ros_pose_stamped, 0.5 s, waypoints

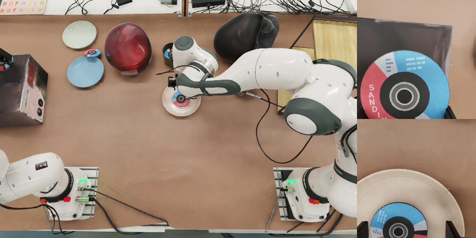R 457 11 72, 2 -1 -100, 7 -100 2, 89. L 488 816 223, -1 -4 -100, 16 -99 4, 87. Camera -37 23 1038, 32 1 -95, 0 -100 -2
right_pose: {position: {x: 0.4566, y: 0.0111, z: 0.0721}, orientation: {x: 0.999, y: 0.036, z: 0.010, w: 0.008}}
right_gripper: {position: 0.0886}
left_pose: {position: {x: 0.4875, y: 0.8160, z: 0.2230}, orientation: {x: 0.996, y: 0.082, z: -0.004, w: 0.021}}
left_gripper: {position: 0.0868}

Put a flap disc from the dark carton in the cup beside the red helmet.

right_pose: {position: {x: 0.3856, y: 0.0216, z: 0.0379}, orientation: {x: 1.000, y: 0.021, z: 0.001, w: -0.002}}
left_pose: {position: {x: 0.4817, y: 0.7073, z: 0.2298}, orientation: {x: 0.998, y: 0.068, z: 0.006, w: 0.001}}
left_gripper: {position: 0.0707}
